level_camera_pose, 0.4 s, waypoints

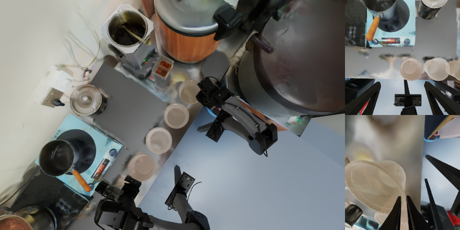R 162 966 214, -20 97 16, 74 26 -62, 13. L -207 752 -205, -38 89 25, 54 -1 84, 92. Camera 1055, 0 99 13, 100 0 0
R541741304480597516574526438013 L448688199462589525554499584092

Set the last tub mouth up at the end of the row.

R542731303480597516574525438026
